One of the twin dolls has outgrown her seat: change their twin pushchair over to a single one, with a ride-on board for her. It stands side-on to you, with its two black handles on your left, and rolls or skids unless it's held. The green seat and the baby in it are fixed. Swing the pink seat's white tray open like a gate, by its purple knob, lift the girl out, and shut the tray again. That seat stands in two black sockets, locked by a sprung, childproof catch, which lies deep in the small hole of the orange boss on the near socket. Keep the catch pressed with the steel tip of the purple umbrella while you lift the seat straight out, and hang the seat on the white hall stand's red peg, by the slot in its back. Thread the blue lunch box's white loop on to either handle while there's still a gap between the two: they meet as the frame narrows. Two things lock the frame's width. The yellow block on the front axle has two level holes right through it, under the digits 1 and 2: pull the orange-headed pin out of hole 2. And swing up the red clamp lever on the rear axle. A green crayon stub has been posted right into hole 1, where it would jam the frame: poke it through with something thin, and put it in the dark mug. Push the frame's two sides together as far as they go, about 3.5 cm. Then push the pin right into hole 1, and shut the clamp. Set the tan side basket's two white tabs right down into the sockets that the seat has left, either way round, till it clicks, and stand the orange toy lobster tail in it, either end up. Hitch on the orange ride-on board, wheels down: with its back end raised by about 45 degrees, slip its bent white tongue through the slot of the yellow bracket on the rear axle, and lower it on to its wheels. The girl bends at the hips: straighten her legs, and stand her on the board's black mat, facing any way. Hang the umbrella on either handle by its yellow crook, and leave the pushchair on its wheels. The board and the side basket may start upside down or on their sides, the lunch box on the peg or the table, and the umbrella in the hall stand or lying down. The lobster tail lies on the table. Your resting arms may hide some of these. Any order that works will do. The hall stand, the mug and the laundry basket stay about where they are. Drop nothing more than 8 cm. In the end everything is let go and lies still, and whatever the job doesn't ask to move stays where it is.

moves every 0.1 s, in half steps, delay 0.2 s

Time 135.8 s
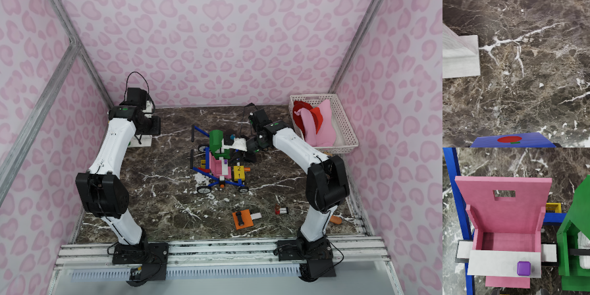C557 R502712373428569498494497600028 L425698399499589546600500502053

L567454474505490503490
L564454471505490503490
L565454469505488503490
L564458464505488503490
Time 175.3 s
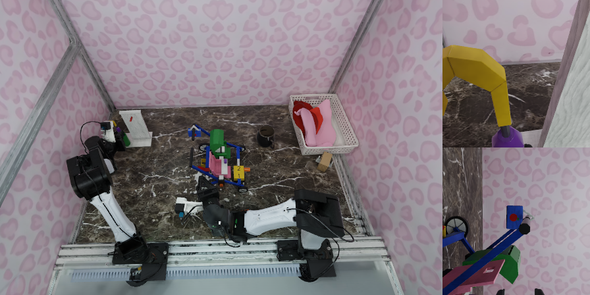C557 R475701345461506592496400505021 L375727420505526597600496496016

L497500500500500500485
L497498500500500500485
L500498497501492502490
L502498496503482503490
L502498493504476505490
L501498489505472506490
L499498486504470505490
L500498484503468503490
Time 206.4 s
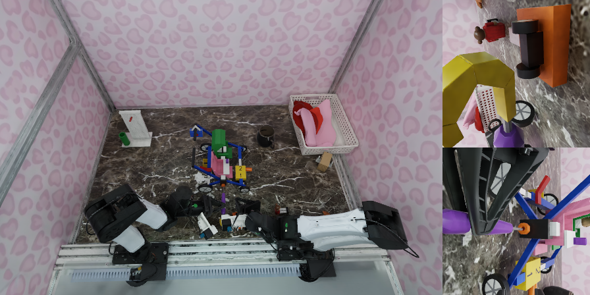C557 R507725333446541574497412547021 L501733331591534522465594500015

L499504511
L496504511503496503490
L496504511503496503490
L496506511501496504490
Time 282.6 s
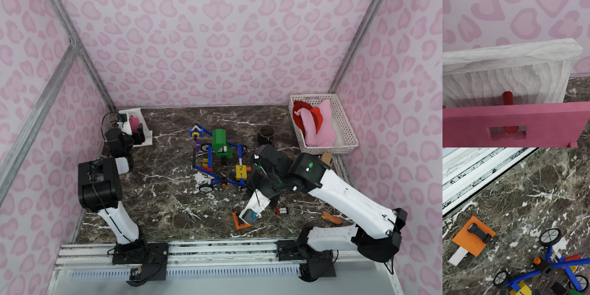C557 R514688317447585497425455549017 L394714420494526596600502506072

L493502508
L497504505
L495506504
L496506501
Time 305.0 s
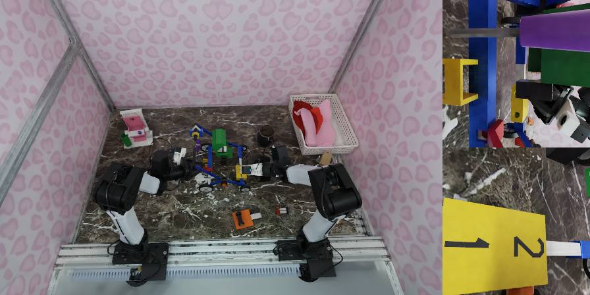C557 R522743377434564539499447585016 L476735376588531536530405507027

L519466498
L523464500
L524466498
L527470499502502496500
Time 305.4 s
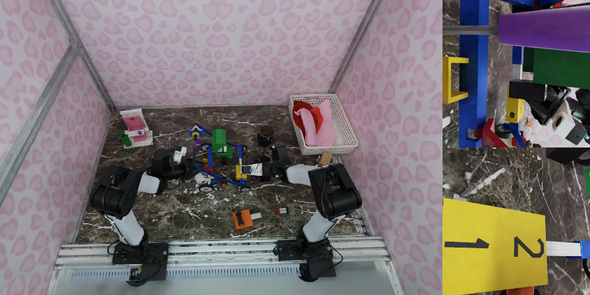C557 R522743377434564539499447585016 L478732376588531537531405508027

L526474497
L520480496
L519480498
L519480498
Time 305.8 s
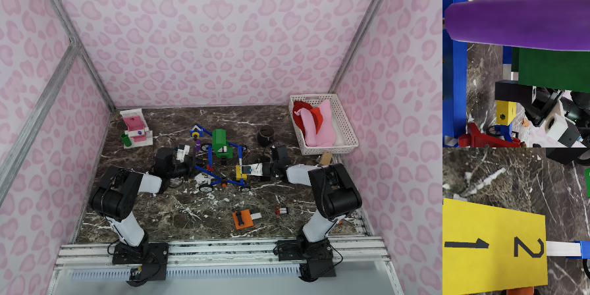C557 R522743377434564539499447585016 L481730376588531536530405508027

L517480499
L517480499
L517482499
L514482499
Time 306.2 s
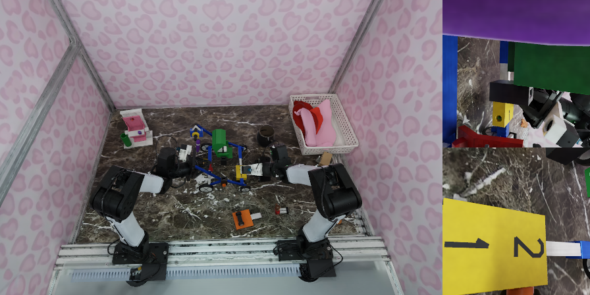C557 R522743377434564539499447585016 L483730376588531536530405508027

L512484498
L512484498
L512484498
L512484498
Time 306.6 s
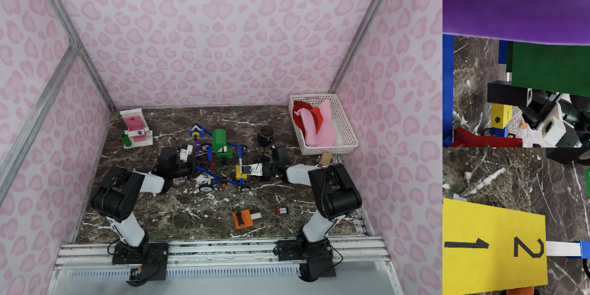C557 R522743377434564539499447585016 L484729376588531537530405509027

L510484497
L510484497
L510484497
L510484497
L510484497
L483476485506504498500
L457468473509506498500
L457474473507506499500
L455500472515510503506
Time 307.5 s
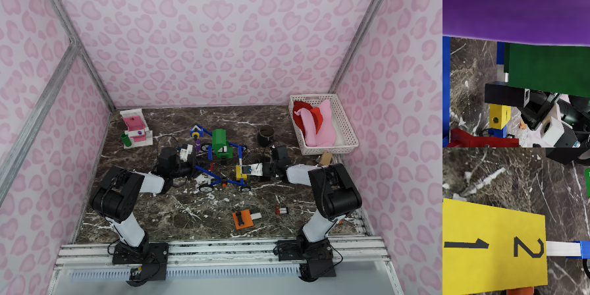C557 R523743377434564539499447585016 L484727376588530537529405507027

L462524469522516508506
L468534469532520511509
L476528476542522510506
L485526481549522510509
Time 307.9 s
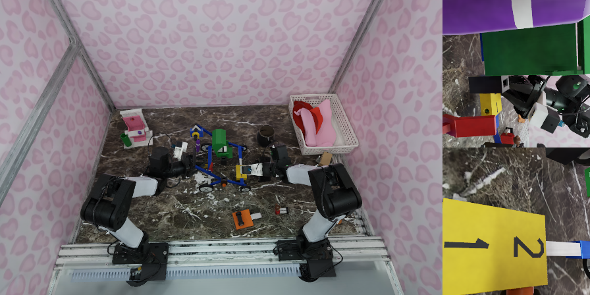C557 R523743377434564539499447585016 L478723374590525536530405493035

L488526482552522510506
L486524483552522510509
L485520484554522510507
L485520484556522509510
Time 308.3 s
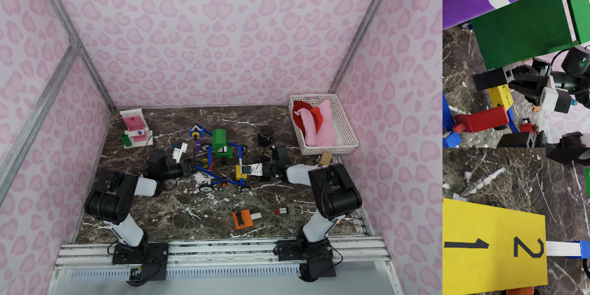C557 R523743377434564539499447585016 L477724373592522532531410471045

L483522483555524507507
L485522481553524509509
L485520481553524509506
L486516483555522507510
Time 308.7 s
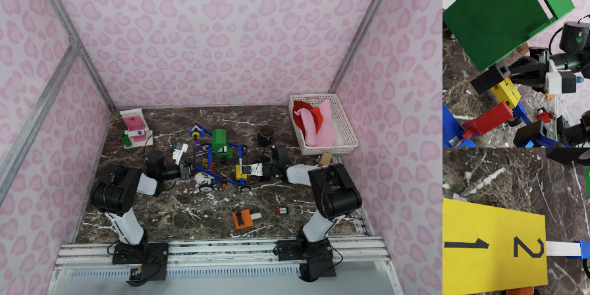C557 R523743377434564539499447585016 L477726373595517527529423443059

L486518486555522507507
L486518488555522507509
L484516490555522507506
L486516488555524507509
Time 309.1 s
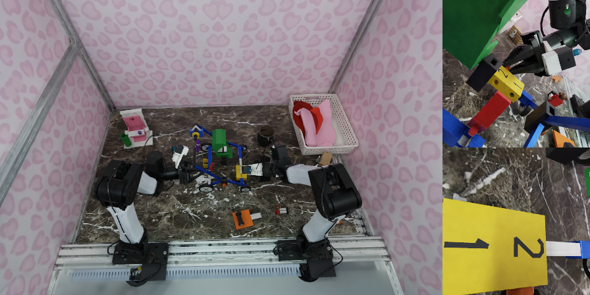C557 R523743377434564539499447585016 L476726372597514521525439425069

L483522485552524507507
L483528483548522508510
L484532480545522508507
L484534480542522507508
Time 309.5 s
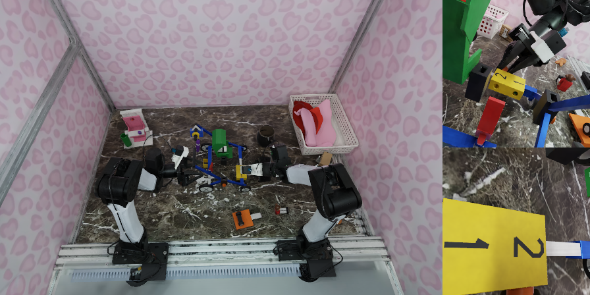C557 R523743377434564539499447585016 L476725372598512514518467407081

L484534480542522507505
L501534479535520505507
L517536476527518504505
L528536475513512503500
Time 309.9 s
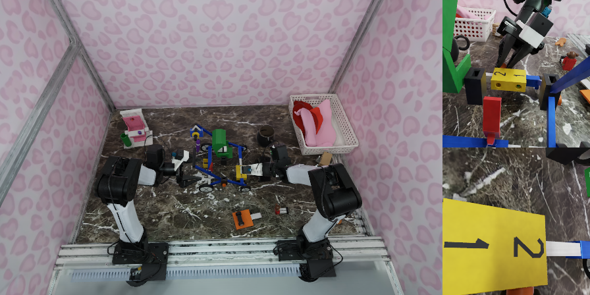C557 R523743377434564539499447585016 L476725372599513508509494401091

L534530478501508502500
L520522489
L513520494493498501500
L511524494490496500500
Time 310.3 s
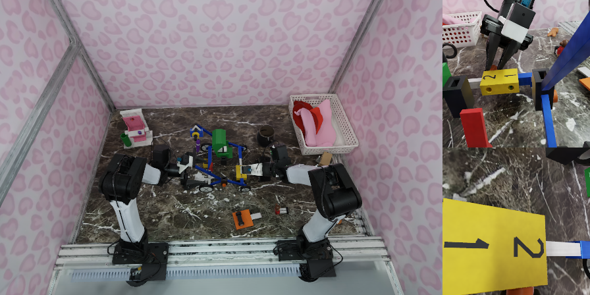C557 R523743377434564539499447585016 L481727369599514502501507400095

L508524494488496502500
L507526489487496503500
L504524492487496503500
L507524492487496503500
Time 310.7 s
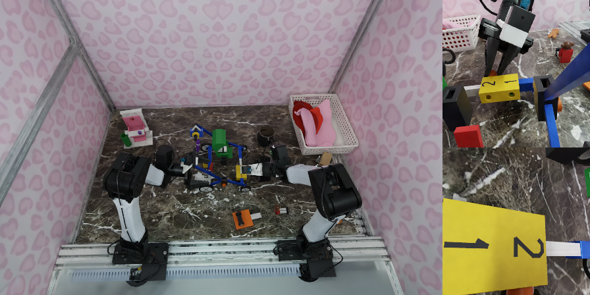C557 R523743377434564539499447585016 L485727370599513502501508400095

L509522492488498502500
L511520491490498503500
L507518492491498502500
L504516492493498501500
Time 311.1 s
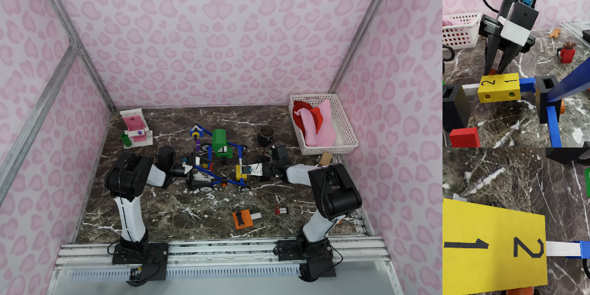C557 R523743377434564539499447585016 L486728370599513502502506400095

L504514492494498502500
L501512492
L500512490
L500512490
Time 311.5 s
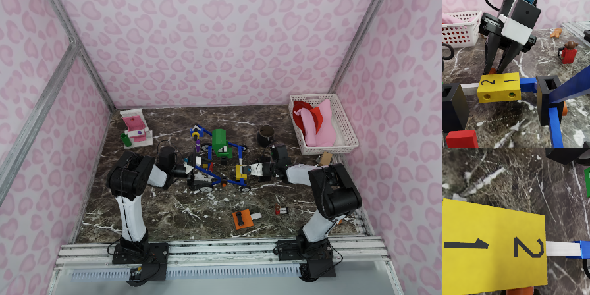C557 R523743377434564539499447585016 L487729370599514503502505400095

L500512490
L500512490
L500512490
L500512490
L500510490
L497508493
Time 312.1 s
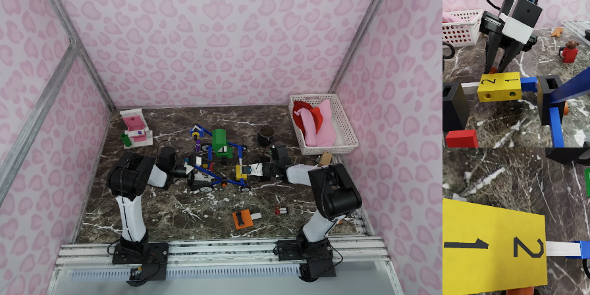C557 R523743377434564539499447585016 L487729370599514503503505400095

L495506497
L493506498
L493506498
L493506498
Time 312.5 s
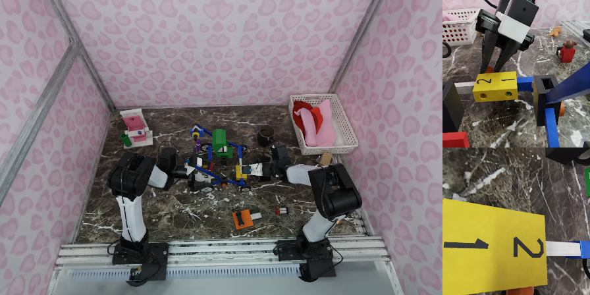C557 R523743377434564539499447585016 L488730369599514503502504400095

L493506498
L493506498
L494506499
L494504499
L497502500
L497502500
hold
L496502501
L496502501
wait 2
L497502497
L496504495
L495502494
L496502495499498498500
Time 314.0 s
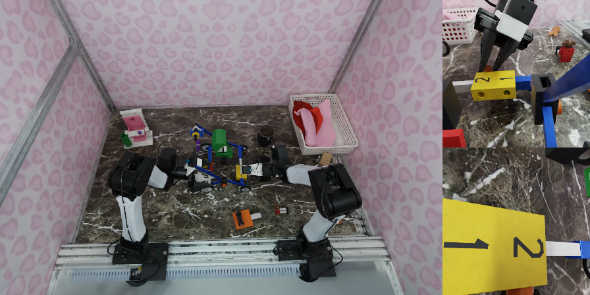C557 R523743377434564539499447585016 L488730368599515503502503400095

hold
hold
L498498504
hold
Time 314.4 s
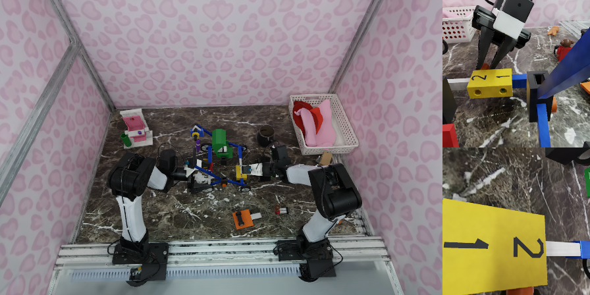C557 R522743377434564539499447585016 L487731367599514503503503400095

hold
hold
hold
hold
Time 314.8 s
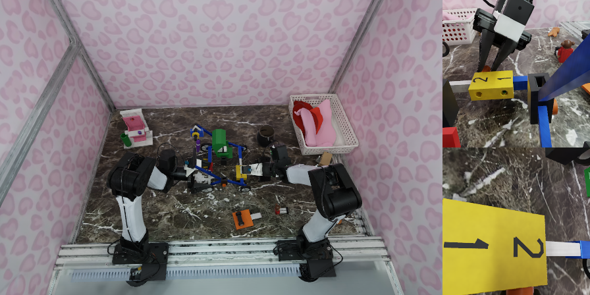C557 R522743377434564539499447585016 L487730367599514503503503400095

hold
hold
hold
hold
hold
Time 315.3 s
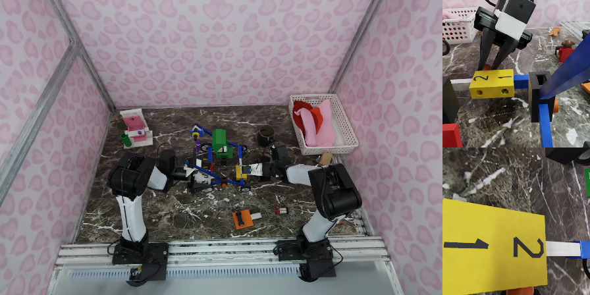C557 R522743377434564539499447585016 L487731368599514503503502400095

L500504500500500503500
L500510500499500506500
L500512500499500508500
L501512502500500510500
L503508503502500509500
L503502503503500507500
L503496503505500506500
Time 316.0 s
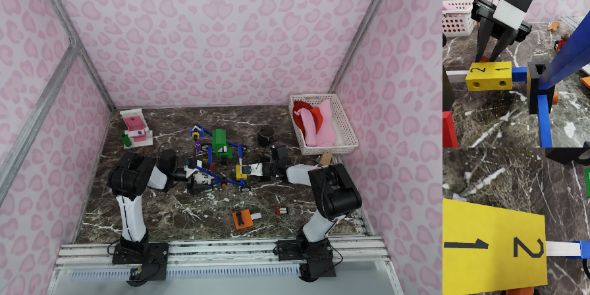C557 R522743377434564539499447585016 L487734367598517503503500400095

L503494503504500505500
L503494503
L503492503
L503492503
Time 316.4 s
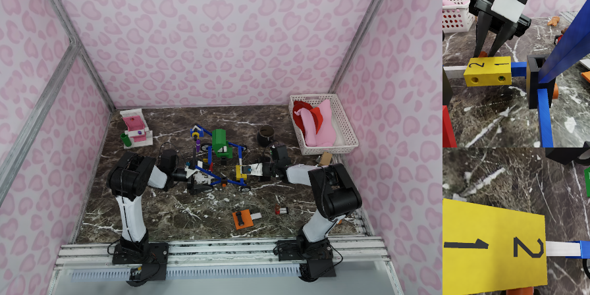C557 R522743377434564539499447585016 L487735367598519502502502400095

L503492503
L503492503
L503492503
L503492503
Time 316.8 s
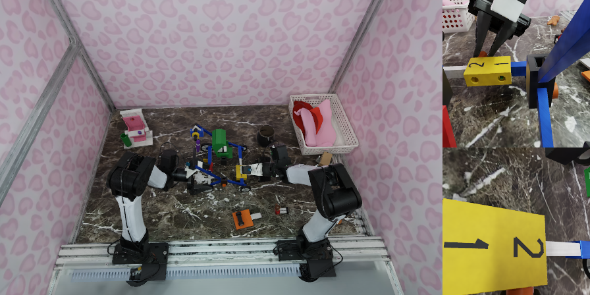C557 R522743377434564539499447585016 L487735367598519502502502400095

L503494503
L503494503
L503494503
L503494503
